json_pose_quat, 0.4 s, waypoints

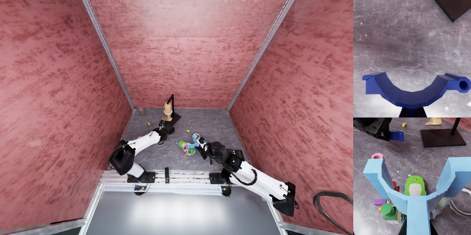R 175 -104 177, 57 64 -51, 76 -65 2, 14. L 287 167 101, 45 14 -88, 28 -96 -1, 8. Camera -130 52 873, 64 0 -77, 1 -100 1
{"right": {"position": [0.175, -0.104, 0.177], "rotation": [0.196, -0.788, -0.367, -0.453], "gripper": 0.014}, "left": {"position": [0.287, 0.167, 0.101], "rotation": [0.040, -0.961, -0.134, -0.240], "gripper": 0.008}}

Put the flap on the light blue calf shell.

{"right": {"position": [0.173, -0.101, 0.177], "rotation": [0.198, -0.785, -0.374, -0.453], "gripper": 0.000}, "left": {"position": [0.254, 0.124, 0.140], "rotation": [-0.011, -0.968, -0.007, -0.249], "gripper": 0.000}}
